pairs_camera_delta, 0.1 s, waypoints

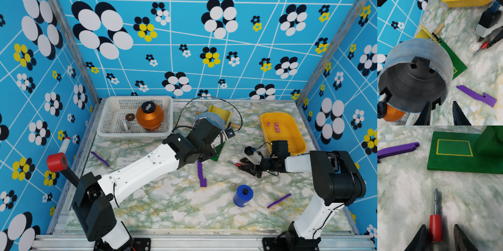R 244 179 967, -77 11 63, 37 -73 57, 37. L 71 61 781, 31 -6 95, 42 91 -8, 30. Camera 876, 2 -62 -78

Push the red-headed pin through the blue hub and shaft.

R: position x=-3 y=+8 z=+4 rotation rx=-1.4 ry=-0.6 rz=-0.1 grip=-1 | L: position x=+1 y=+0 z=-1 rotation rx=-0.3 ry=+0.4 rz=+0.1 grip=+1
